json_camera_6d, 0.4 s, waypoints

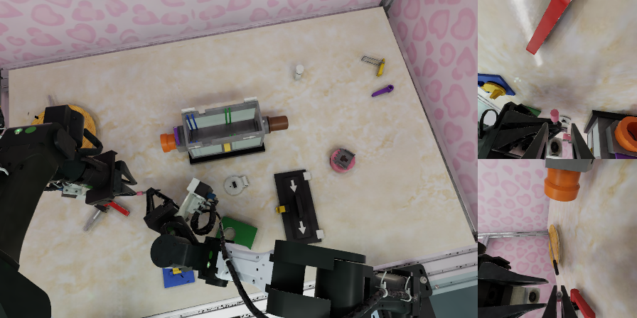R -199 79 698, -58 -68 44, 18 42 89, 4. L -241 65 684, 43 34 84, -11 -90 43, 23. Camera 767, 0 -28 -96
{"right": {"position": [-0.199, 0.079, 0.698], "rotation": [0.792, -0.599, 0.121, 0.184, 0.422, 0.888], "gripper": 0.004}, "left": {"position": [-0.241, 0.065, 0.684], "rotation": [-0.897, 0.275, 0.346, -0.112, -0.898, 0.425], "gripper": 0.023}}

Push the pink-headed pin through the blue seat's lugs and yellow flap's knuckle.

{"right": {"position": [-0.199, 0.079, 0.699], "rotation": [0.792, -0.599, 0.122, 0.183, 0.423, 0.887], "gripper": 0.000}, "left": {"position": [-0.234, 0.074, 0.696], "rotation": [-0.898, 0.287, 0.334, -0.117, -0.887, 0.447], "gripper": 0.023}}
